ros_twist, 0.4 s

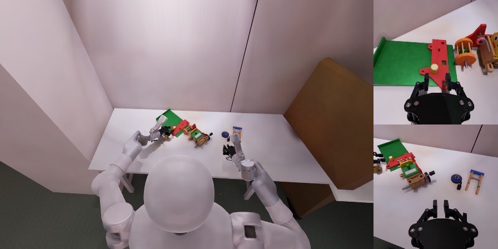R 473 -235 174, 83 23 -51, 26 -97 -1, 14. L 683 132 61, 68 -55 -49, -64 -77 -2, 35. Camera -122 -31 1109, 63 4 -78, 4 -100 -1

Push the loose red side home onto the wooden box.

right_twist: {linear: {x: 0.000, y: 0.000, z: 0.000}, angular: {x: 0.00, y: 0.00, z: 0.00}}
right_gripper: {position: 0.014}
left_twist: {linear: {x: 0.009, y: 0.015, z: -0.014}, angular: {x: 0.17, y: -0.08, z: -0.03}}
left_gripper: {position: 0.036}
